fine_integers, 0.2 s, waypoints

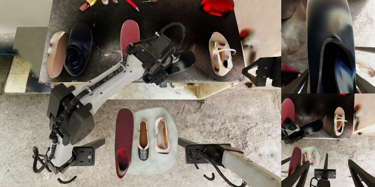R 275 -347 305, 43 3 -90, 3 -100 -2, 93. L 370 -95 68, 17 -38 -91, -87 -49 4, 73. Camera 135 2 638, 23 -1 -97, -2 -100 1
27537,-34666,30495,-30397,-453,-6836,9259,37013,-9548,6800,24701,-14233,4982,7284

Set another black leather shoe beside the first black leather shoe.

27536,-34664,30497,-30397,-454,-6837,9284,37504,-9867,9117,24637,-14048,5764,4446
